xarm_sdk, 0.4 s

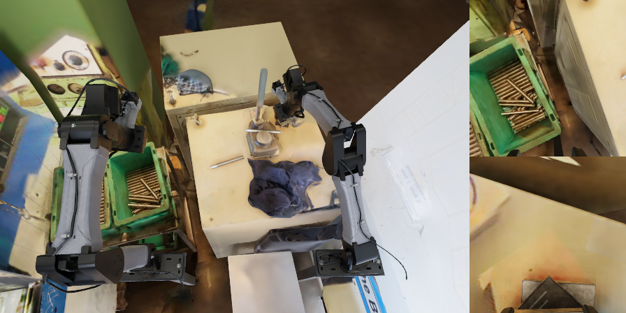R 554 -152 31, 32 15 -93, 43 -90 0, 45. L 301 310 276, 46 -4 -89, -14 -99 -2, 35. Camera -89 45 908, 46 0 -89, -2 -100 -1
right.set_servo_cartesian([554.4, -152.0, 31.1, 179.9, -21.0, 25.4])
right.set_gripper_position(418)
left.set_servo_cartesian([300.8, 310.0, 276.1, -178.5, -27.3, -8.6])
left.set_gripper_position(323)

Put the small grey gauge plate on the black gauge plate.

right.set_servo_cartesian([554.0, -151.5, 15.5, 180.9, -19.5, 23.6])
right.set_gripper_position(0)
left.set_servo_cartesian([335.0, 261.9, 242.6, -173.9, -28.4, -26.0])
left.set_gripper_position(315)
